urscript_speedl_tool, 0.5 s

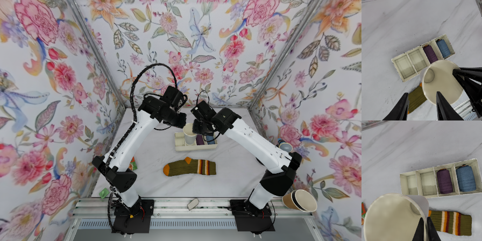R 95 539 383, -16 86 49, 97 23 -8, 6. L 0 493 393, 38 84 38, 89 -21 -41, 37. Camera 797, 0 77 64, 100 0 0

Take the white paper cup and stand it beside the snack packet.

speedl(in_tool([-0.001, -0.002, -0.001, -0.01, 0.00, 0.00]), a=5) # right
rq_move(246) # right
speedl(in_tool([-0.001, 0.000, 0.000, 0.00, 0.00, 0.00]), a=5) # left
rq_move(155) # left
